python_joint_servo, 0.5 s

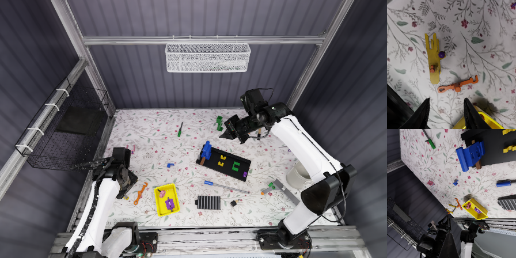R joints 24 95 101 -66 -30 77, 325 -63 275, 18 64 -75, -65 -50 -58, 0. L joints 1 57 47 -66 -10 -52, 186 339 121, 22 20 -95, 80 -59 6, 44. Camera -123 62 872, 63 -1 -78, -2 -100 0
right.servo_j([0.422, 1.666, 1.762, -1.145, -0.531, 1.347])
right.gripper.move(0.000)
left.servo_j([0.021, 1.000, 0.820, -1.149, -0.183, -0.901])
left.gripper.move(0.044)

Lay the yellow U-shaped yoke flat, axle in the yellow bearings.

right.servo_j([0.420, 1.671, 1.747, -1.133, -0.535, 1.346])
left.servo_j([0.093, 1.042, 0.814, -1.174, -0.196, -0.891])
